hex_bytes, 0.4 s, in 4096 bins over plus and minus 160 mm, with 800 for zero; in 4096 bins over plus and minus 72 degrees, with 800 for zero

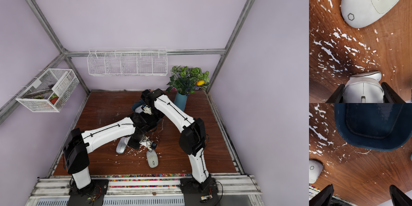R 22 647 379, 12 99 5, 59 -11 80, 86. L -111 695 251, -17 99 -1, -38 -7 -92, 57. Camera 798, 0 78 63, 100 0 0

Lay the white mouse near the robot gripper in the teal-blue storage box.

79471F7DF8787E697F06495181A7CD8627C39C5982
